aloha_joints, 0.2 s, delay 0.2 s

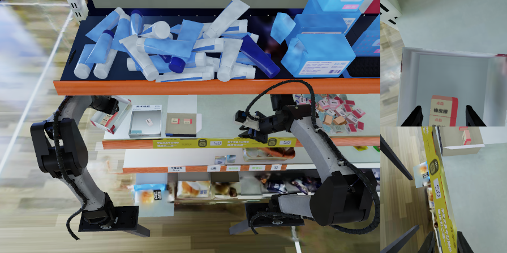R joints 5 77 62 -57 -35 -70, 267 -189 109, 19 60 -78, 98 -20 9, 27. L joints 7 107 82 -44 8 26, 432 336 43, 38 -10 -92, -34 -94 -4, 49. Camera -111 25 824, 49 -3 -87, -3 -100 1
[0.114, 1.868, 1.439, -0.771, 0.143, 0.447, 0.52, 0.080, 1.350, 1.081, -1.001, -0.618, -1.221, 0.29]

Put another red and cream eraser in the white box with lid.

[0.117, 1.887, 1.440, -0.754, 0.157, 0.471, 0.53, 0.080, 1.350, 1.081, -1.001, -0.618, -1.221, 0.29]
